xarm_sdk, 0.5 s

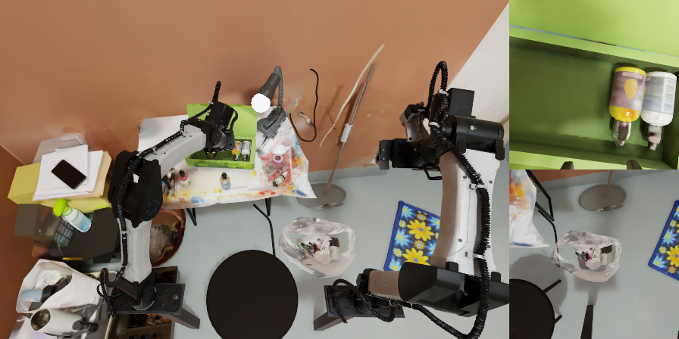R 274 -361 312, 47 -1 -88, -4 -100 -1, 94. L 489 117 120, 56 -3 -83, 11 -99 10, 31. Camera -136 -17 855, 57 2 -82, 2 -100 -2
right.set_servo_cartesian([274.4, -361.3, 312.2, -179.5, -28.3, -2.3])
right.set_gripper_position(850)
left.set_servo_cartesian([489.3, 117.5, 120.2, 172.9, -33.2, 10.1])
left.set_gripper_position(279)

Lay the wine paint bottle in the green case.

right.set_servo_cartesian([274.3, -361.2, 312.4, -179.5, -28.3, -2.3])
left.set_servo_cartesian([439.9, 188.2, 151.0, 165.0, -11.6, 29.4])
left.set_gripper_position(325)
